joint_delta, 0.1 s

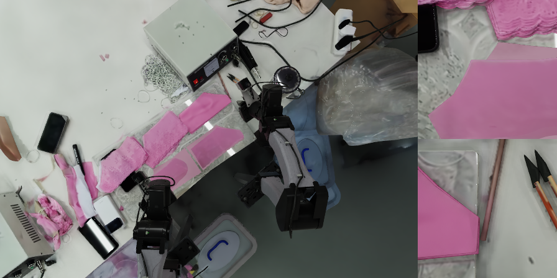R joints -37 74 42 -21 -20 -24, 300 -372 99, 66 -4 -75, -10 -99 -3, 26. L joints -42 76 60 -55 -15 -35, 247 75 139, 42 0 -91, -7 -100 -3, 22. Camera 193 -113 937, 9 -8 -99, -65 -76 0

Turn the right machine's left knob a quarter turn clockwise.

R477559485674417499505 L583436488480555609501
